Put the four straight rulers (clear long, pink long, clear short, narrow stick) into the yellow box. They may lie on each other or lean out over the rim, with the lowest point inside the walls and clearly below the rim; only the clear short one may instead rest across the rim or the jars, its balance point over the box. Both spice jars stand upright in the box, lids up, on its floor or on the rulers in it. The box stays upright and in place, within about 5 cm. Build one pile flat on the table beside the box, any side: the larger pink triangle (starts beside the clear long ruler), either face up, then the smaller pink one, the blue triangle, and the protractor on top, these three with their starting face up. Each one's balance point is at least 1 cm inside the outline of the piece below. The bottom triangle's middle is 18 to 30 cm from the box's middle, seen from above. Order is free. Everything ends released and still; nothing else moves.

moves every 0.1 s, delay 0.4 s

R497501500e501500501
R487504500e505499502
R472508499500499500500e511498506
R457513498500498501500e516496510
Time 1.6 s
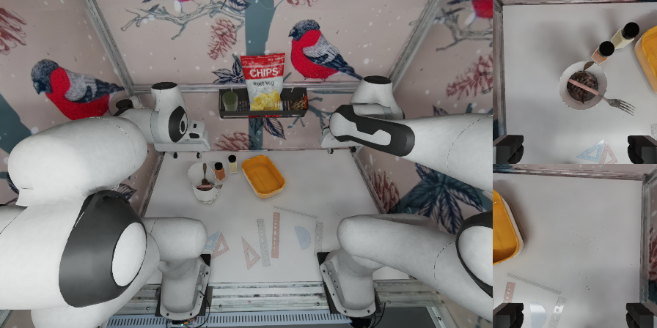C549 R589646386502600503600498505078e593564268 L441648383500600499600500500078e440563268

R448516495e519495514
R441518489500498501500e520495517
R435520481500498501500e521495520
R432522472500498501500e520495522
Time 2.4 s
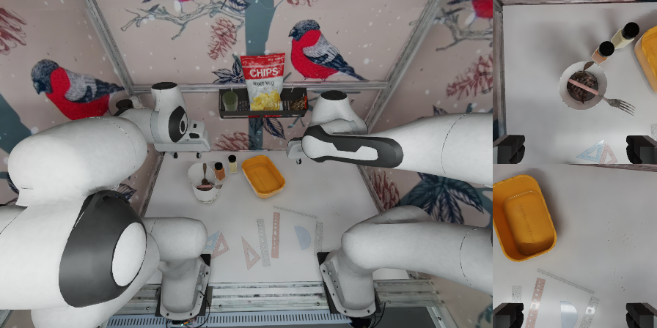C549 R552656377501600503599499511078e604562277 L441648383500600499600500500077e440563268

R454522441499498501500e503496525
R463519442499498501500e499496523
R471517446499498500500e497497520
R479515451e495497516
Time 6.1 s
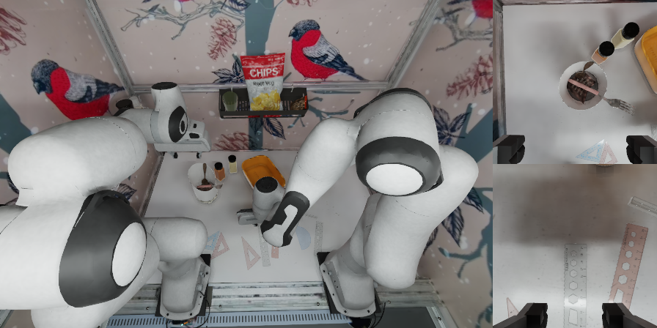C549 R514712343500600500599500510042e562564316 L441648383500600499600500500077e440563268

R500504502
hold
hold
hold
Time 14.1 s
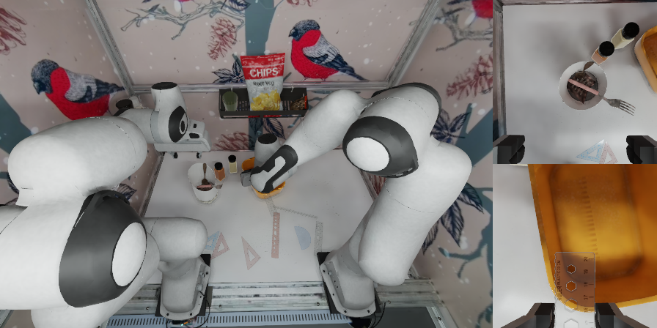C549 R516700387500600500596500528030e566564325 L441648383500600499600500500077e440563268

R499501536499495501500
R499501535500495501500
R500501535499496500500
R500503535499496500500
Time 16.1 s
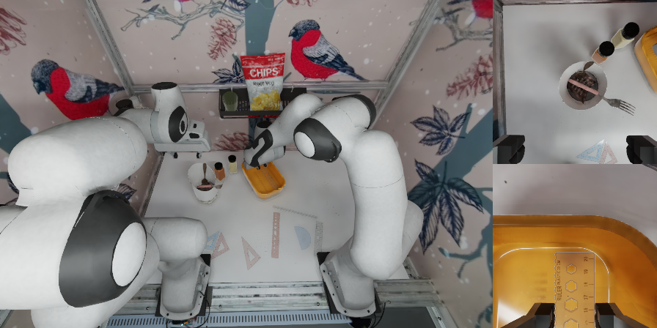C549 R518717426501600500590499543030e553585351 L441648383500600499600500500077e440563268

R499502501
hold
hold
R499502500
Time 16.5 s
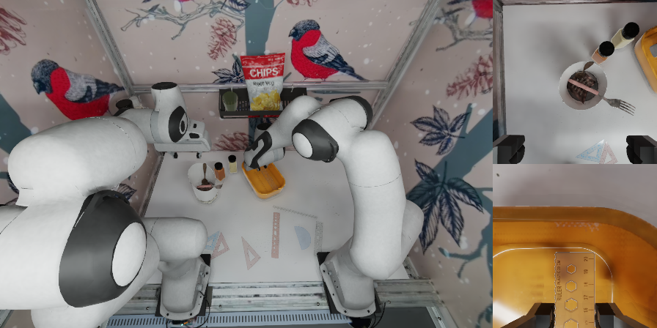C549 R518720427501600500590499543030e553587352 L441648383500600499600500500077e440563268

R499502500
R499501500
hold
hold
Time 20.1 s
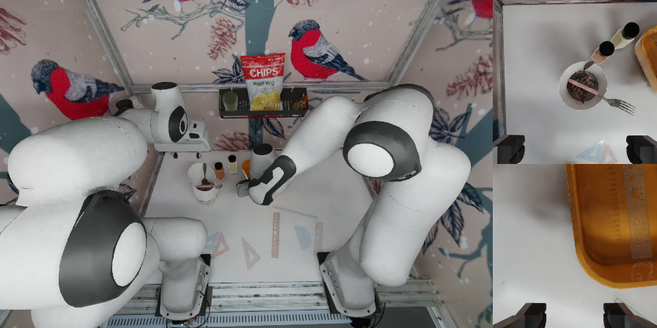C549 R511703371500600499595500533043e565564322 L441648383500600499600500500077e440563268

R496499465
R496499466500502501500
R496499466
R496500465500502500500
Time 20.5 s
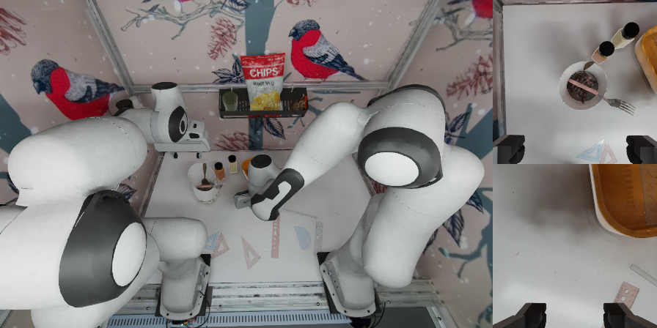C549 R509703357500600500596500529043e567562317 L441648383500600499600500500077e440563268

R495499465500503500500
R495499466
R496499466500502501500
R497499465
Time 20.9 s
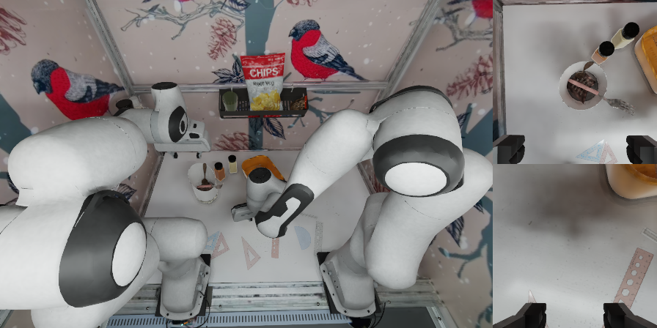C549 R508703342500600500596500527043e569561313 L441648383500600499600500500077e440563268

R496500465500502500500
R496501466500503500500
R497501481
R498507485
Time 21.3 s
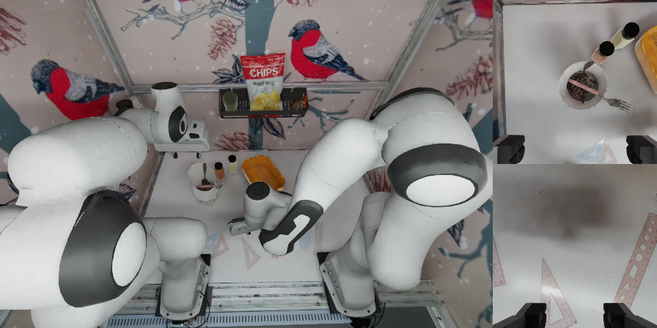C549 R506703328500600499597500524043e570560309 L441648383500600499600500500077e440563268

R498511487
R498514481500501500500
R498507489
R498506497
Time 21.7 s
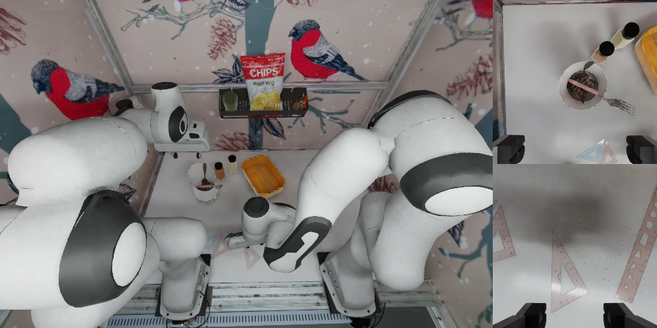C549 R505704318500600499598500521043e568560306 L441648383500600499600500500077e440563268

R498508500
R499512498
R499510498
R499507498500501501500
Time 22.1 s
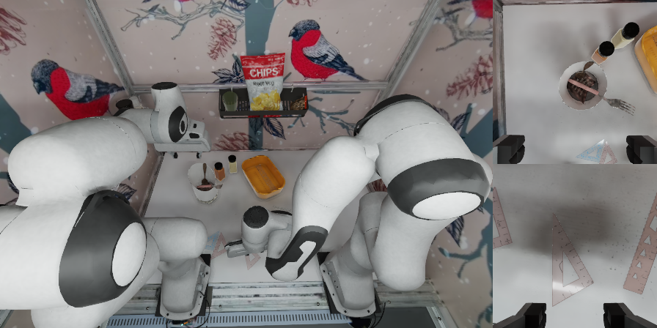C549 R505708313500600499598500520043e563562306 L441648383500600499600500500077e440563268

R499506498
R499507498
R499507497
R498504498
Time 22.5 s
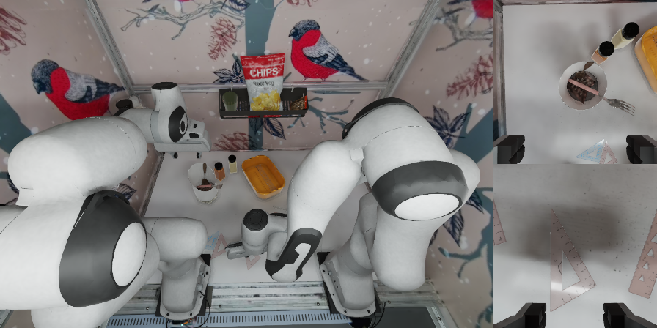C549 R505712313500600499598500520043e559564306 L441648383500600499600500500077e440563268

R499501499
hold
hold
hold
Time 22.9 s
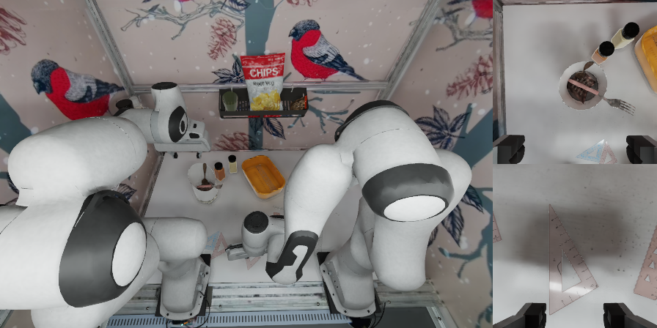C549 R505714312500600499598500520043e557565307 L441648383500600499600500500077e440563268

R499506500501500500530
R498513500501500500530
R498518500500500500518
R498518501
R499509501
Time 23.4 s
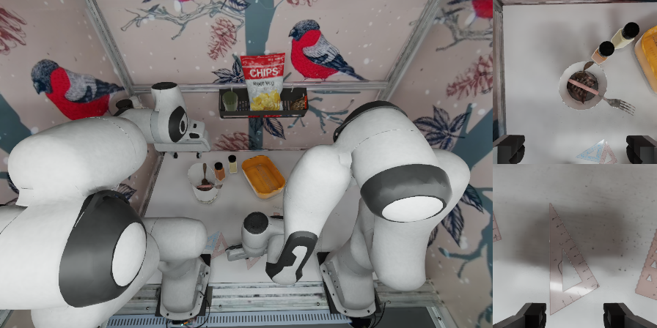C549 R505715312500600500598500520055e554566307 L441648383500600499600500500077e440563268

R499508500
R500508499
R500511500
R499510500
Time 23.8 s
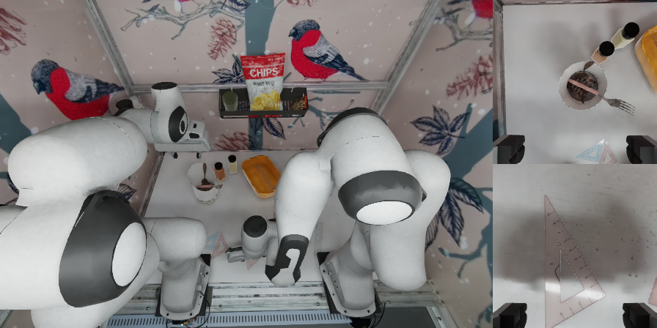C549 R504721312500600500598500519072e548570307 L441648383500600499600500500077e440563268

R498506500
R499505500
R500505500
R500505500
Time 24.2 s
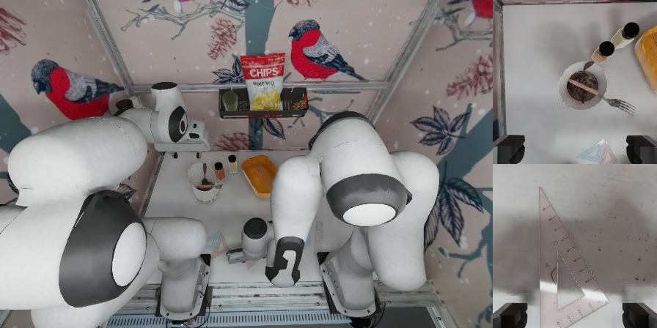C549 R504724312500600500598500520072e545572308 L441648383500600499600500500077e440563268

R499504500
R499503500
R499503500
R500503500
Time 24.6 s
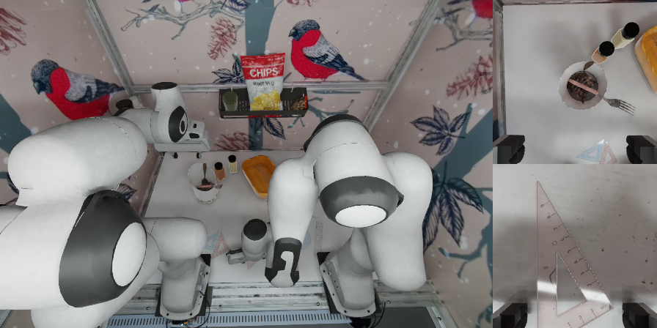C549 R504726312500600499598500520072e543574308 L441648383500600499600500500077e440563268

hold
hold
hold
R500501500501500500495
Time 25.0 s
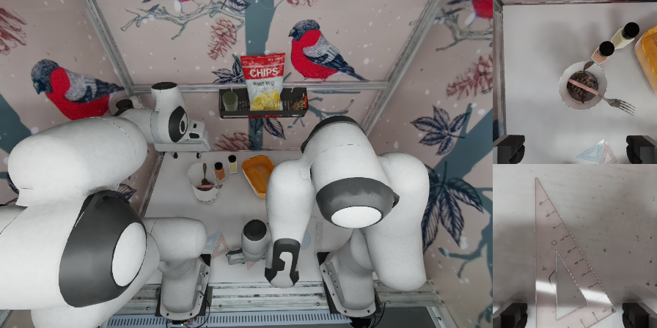C549 R504727312500600499598500520072e542574308 L441648383500600499600500500077e440563268

R500501500501500500495
R499501500500500500495
R500501501500500500495
R500501501500500500495
R499501501500499500495
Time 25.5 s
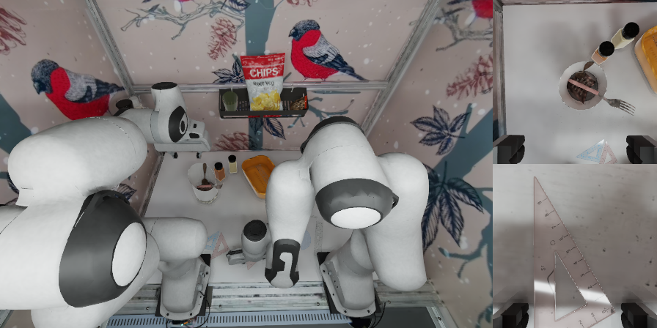C549 R504727312500600500598500520067e542574308 L441648383500600499600500500077e440563268

R499501500500500500495
R498501501500500500495
R498493500500500500508
R499485500
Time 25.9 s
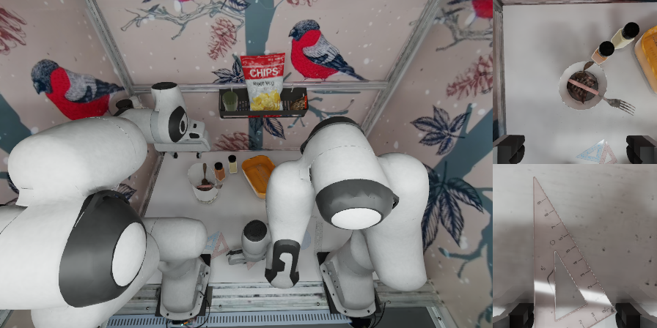C549 R505727312500600500598500520062e542574308 L441648383500600499600500500077e440563268

R500473500
R502467500
R502479500
R502494499
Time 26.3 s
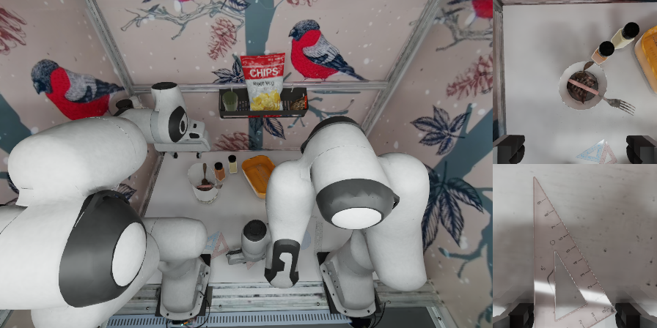C549 R504725312500600500598500519062e545572308 L441648383500600499600500500077e440563268

R502504499
hold
R499498500
R500498500
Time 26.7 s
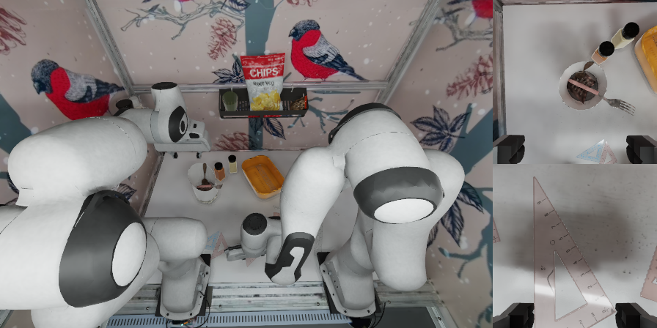C549 R504716312500600500598500519062e554566307 L441648383500600499600500500077e440563268

hold
hold
hold
hold
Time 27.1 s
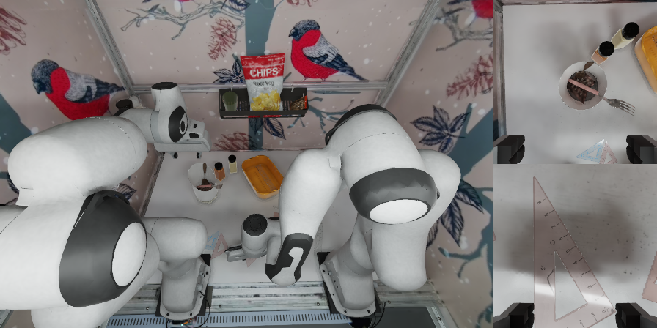C549 R504717312500600500598500520062e553567307 L441648383500600499600500500077e440563268

hold
R502501514500505500500
R504501528500511500500
R505502538500513500500
R504502535500512500500
R503503532500512500500
R503503533500512500500
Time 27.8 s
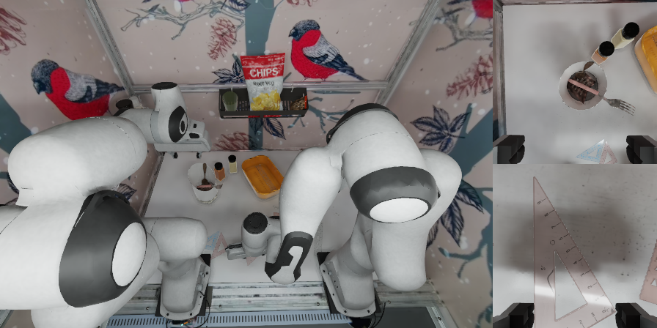C549 R505717315500600500599500514062e553567308 L441648383500600499600500500077e440563268

R504504533500512500500
R503505529500510500500
R502505520500507500500
R500508513500505500500
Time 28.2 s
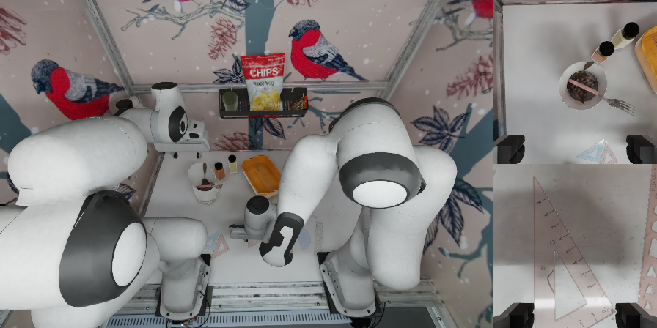C549 R507717332500600500600500493062e553568314 L441648383500600499600500500077e440563268

R500511510500504500500
R500513509500503500500
R500510508500503500500
R499507506
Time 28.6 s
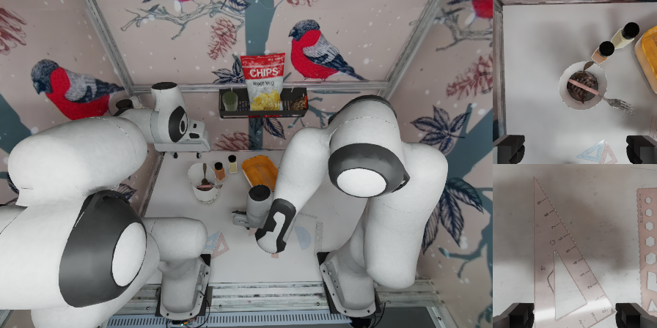C549 R509719341500600500598500481062e552569319 L441648383500600499600500500077e440563268

R499505504
R499507502
R499507501
R499508500
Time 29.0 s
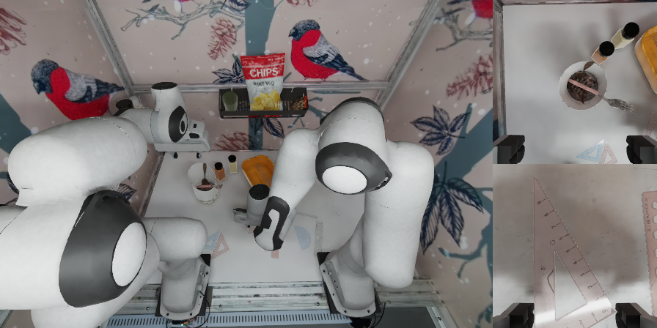C549 R509723344500600500597500477062e549572322 L441648383500600499600500500077e440563268

R499508501
R499505501
R499502501
hold
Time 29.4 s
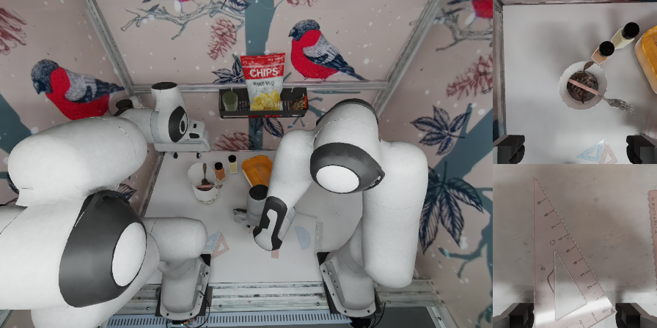C549 R509725345500600500597500477062e547574323 L441648383500600499600500500077e440563268

hold
hold
L502498501e497500500
L508493504e490499501
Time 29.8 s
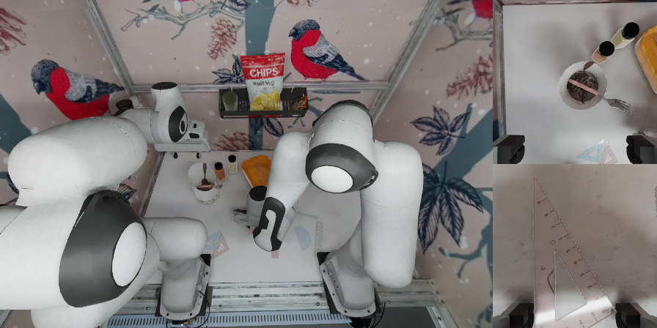C549 R509726345500600500597500477062e546575324 L441648383500600499600500500077e439563268

L516486507501501499500e479499504
L522480510e469499508
L525478511e463498513
L526477512e462498520
L526478512e463499523
L523481512500499500500e466500525
L520484511500498501500e471500526
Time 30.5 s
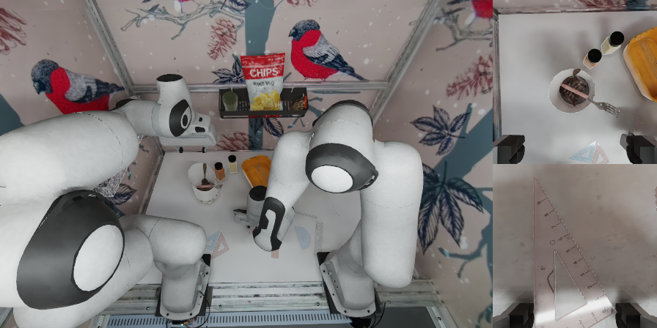C549 R509726345500600500597500477062e546575324 L449640387501600501600499499077e430563271

L517488509e478500525
L514491507499498502500e485500522
L508496505e492500514
L502499503e497500507
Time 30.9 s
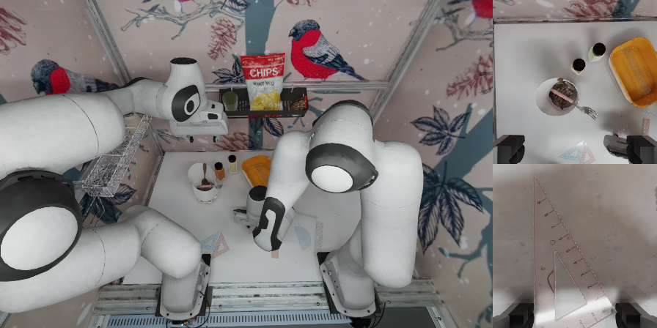C549 R509726345500600500597500477062e546575324 L460632391501600501600499500077e417563279

hold
hold
hold
hold
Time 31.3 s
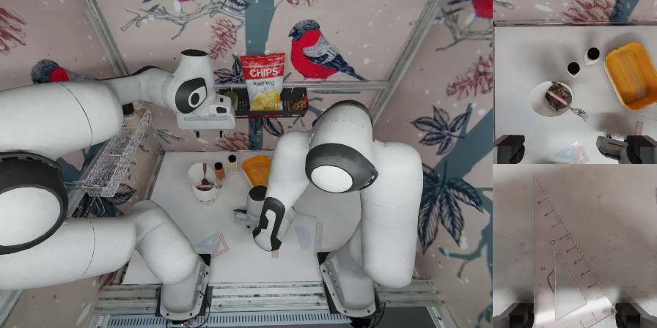C549 R509726345500600500597500477062e546575324 L464630393500600501600500502077e412563285

R500500500500501500514
R500500500500501500511
R499500499500500500506
hold
hold
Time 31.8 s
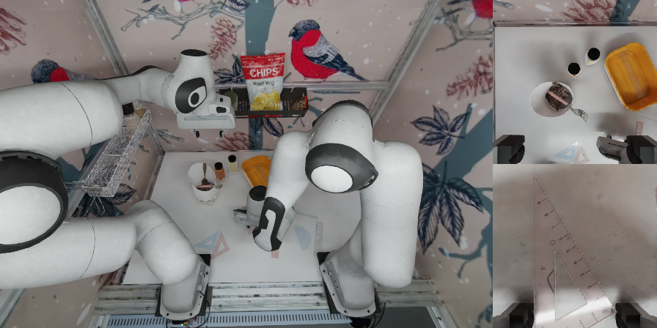C549 R509726345500600500597500477066e546575324 L464630393500600501600500502077e412563285

hold
hold
hold
R500493500
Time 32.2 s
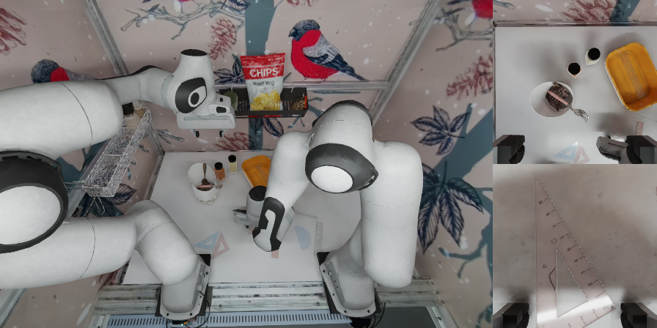C549 R509726345500600500597500477070e546575324 L464630393500600501600500502077e412563285

R500486500
R490476494
R480472487500501500500
R471481482
R471492482500502499500
R471499486
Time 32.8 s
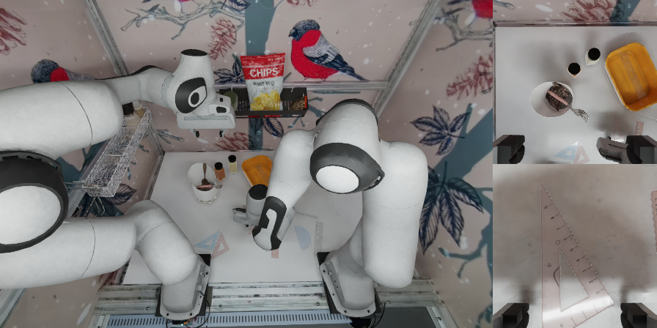C549 R507722345500600500597500477070e548572321 L464630393500600501600500502077e412563285

R469498485500502500500
R469497484
R471498484
R483499491
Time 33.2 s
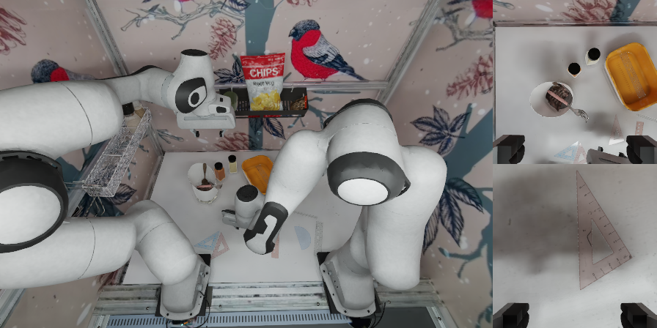C549 R495716337500600500597500475070e550570314 L464630393500600501600500502077e412563285

R484498492500501499500
R485498492
R480498489500501500500
R488500493
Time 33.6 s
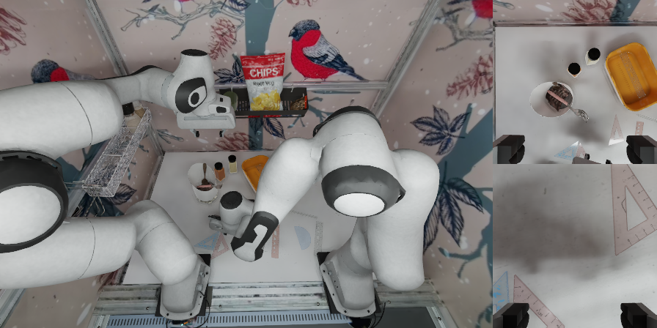C549 R483715331499600500596501474070e546572311 L464630393500600501600500502077e412563285

R493500498
R492499497
R489498494
R492499494
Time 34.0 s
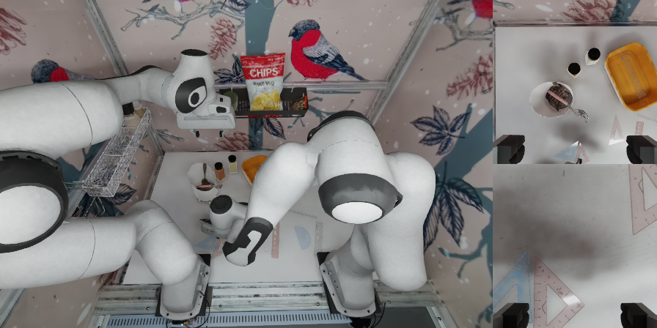C549 R477715327499600500596501472070e544573309 L464630393500600501600500502077e412563285

R494500496
R494500497
R493499496
R494499496500501499500
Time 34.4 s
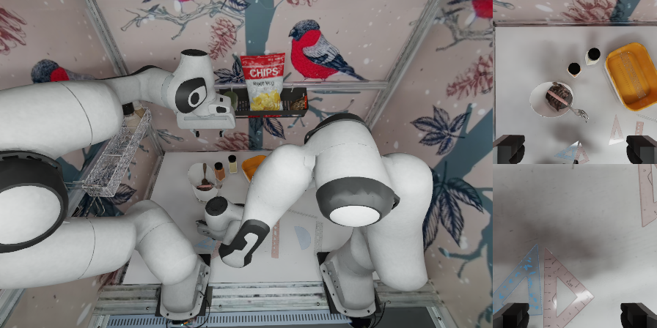C549 R474714326499600500596501472070e543574308 L464630393500600501600500502077e412563285

R497499498
hold
hold
hold
